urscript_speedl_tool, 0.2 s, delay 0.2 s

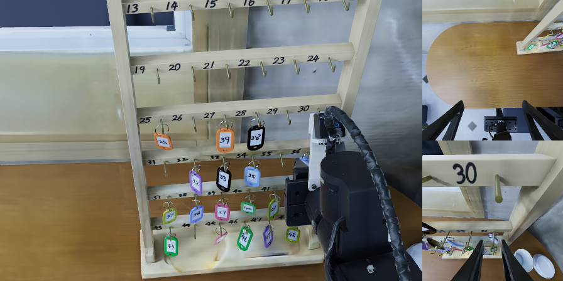R 137 669 486, -9 41 91, 99 0 10, 30. L -275 628 275, -1 88 48, 100 1 1, 93. Camera 949, 1 78 62, 100 -1 0

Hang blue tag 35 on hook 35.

speedl(in_tool([-0.019, -0.052, -0.040, 0.20, 0.49, -0.03]), a=5) # right
rq_move(172) # right
speedl(in_tool([0.000, 0.000, 0.000, 0.00, 0.00, 0.00]), a=5) # left
rq_move(0) # left
